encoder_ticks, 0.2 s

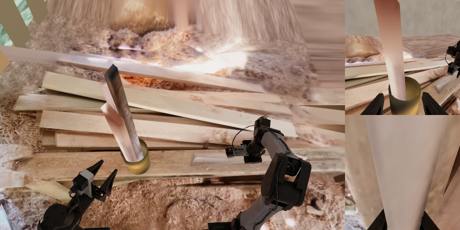R joints -19 109 68 -51 2 -109, 305 -403 14, -4 0 -100, 100 0 -4, 42. L joints -34 11 18 -5 0 -2, 203 170 267, 83 -56 3, -56 -83 3, 55. Camera 8 5 979, 48 -7 -88, -4 -100 6
1834,3285,2826,1465,2068,808,42,1657,2169,2251,1993,2046,2026,55

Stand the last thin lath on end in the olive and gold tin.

1833,3285,2823,1461,2066,803,0,1657,2169,2251,1993,2045,2026,56
